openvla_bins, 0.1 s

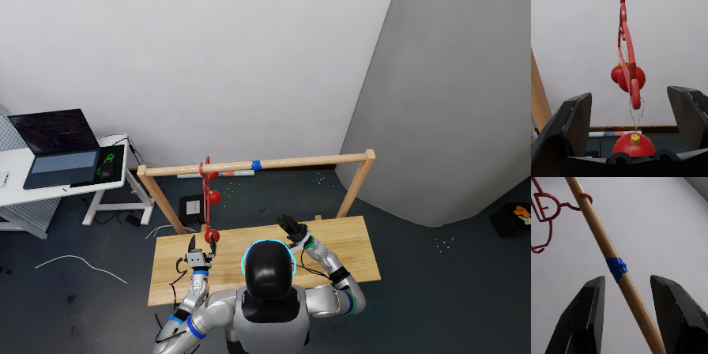R 56 142 977, -73 -68 -8, 43 -37 -82, 34. L -221 215 1007, -5 -86 51, 100 -8 -3, 60. Camera 1238, -1 -55 -83

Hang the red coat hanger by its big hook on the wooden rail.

128 128 128 128 128 128 110 128 129 128 128 128 128 193
